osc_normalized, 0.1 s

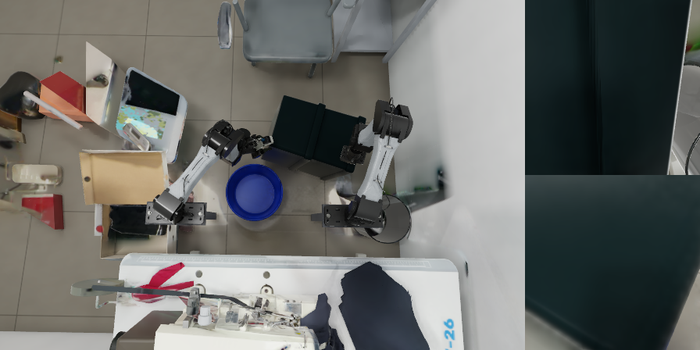R -338 18 417, -26 82 -51, 96 27 -5, 41. L -268 406 434, 5 17 -98, 28 94 18, 0. Camera 18 -6 1705, -16 0 -99, -2 100 0

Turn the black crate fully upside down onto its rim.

[0.007, 0.012, 0.009, -0.001, 0.004, 0.006, 0.11, 0.006, 0.011, -0.002, 0.000, 0.000, 0.000, 1.00]
